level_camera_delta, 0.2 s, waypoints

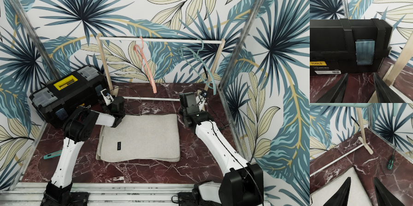R 198 668 505, 29 64 71, 84 19 -51, 48. L -309 809 692, -69 11 72, 72 0 69, 56. Camera 884, 1 77 63, 100 -1 0

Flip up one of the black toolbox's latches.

R536554482482515503501 L500500500499500500501
